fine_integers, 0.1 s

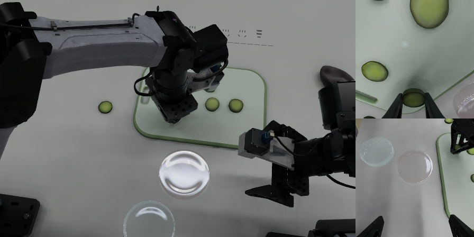R 130 -180 97, 0 69 -72, 100 0 1, 89. L 251 -9 35, -1 3 -100, -79 -61 -1, 31. Camera -98 -79 723, 44 7 -89, 14 -99 -1
13029,-17956,9723,-17738,-17800,-7172,8934,25121,-872,3474,-27999,13808,389,3106

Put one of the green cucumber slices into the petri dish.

13020,-17953,9707,-17755,-17803,-7168,9002,25117,-1005,5854,-28131,13873,2,3094
